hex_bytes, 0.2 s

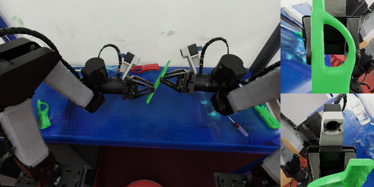R 65 379 351, -99 -3 13, 8 57 82, 42. L 25 411 340, 100 0 -9, -7 -58 -81, 44. Camera 555, -2 79 61, 100 3 0

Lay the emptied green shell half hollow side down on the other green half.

8028057FF7F980480399C7FF7FB7FA7F680880DA49
